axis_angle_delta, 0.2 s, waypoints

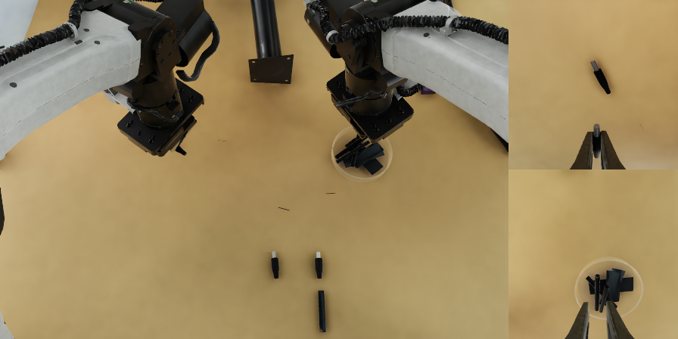R 352 -152 70, 10 -17 -98, -83 -55 1, 17. L 327 130 57, -2 1 -100, 80 -59 -2, 8. Camera 2 -3 711, 40 2 -92, 1 -100 -1

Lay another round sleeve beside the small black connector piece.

right position: 0.5 -0.8 -2.3; rotation: 0.83 0.48 -0.27 4.1; gripper: 1.3
left position: -4.2 -2.4 0.0; rotation: 0.00 -0.01 -1.00 14.3; gripper: 0.3
